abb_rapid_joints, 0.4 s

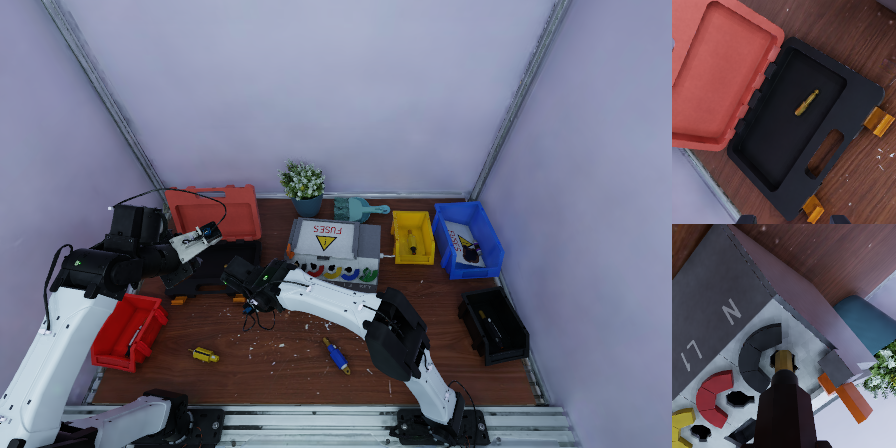R joints 63 121 108 -57 44 -73, 316 62 165, 73 -9 -68, 57 63 52, 26. L joints -10 67 81 -65 0 50, 284 256 294, 63 -11 -77, -69 -53 -49, 33. Camera -117 -69 877, 64 1 -77, 0 -100 -1
T_ROB_R: MoveAbsJ [63.5,120.5,107.9,-57.0,43.8,-72.8], vmax, fine, tool0;
T_ROB_R: g_MoveTo 25.7;
T_ROB_L: MoveAbsJ [-10.0,66.7,81.4,-65.4,-0.4,50.1], vmax, fine, tool0;
T_ROB_L: g_MoveTo 33.1;

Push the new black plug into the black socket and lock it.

T_ROB_R: MoveAbsJ [62.1,121.4,107.2,-54.6,43.6,-74.5], vmax, fine, tool0;
T_ROB_R: g_MoveTo 14.4;
T_ROB_L: g_MoveTo 33.6;
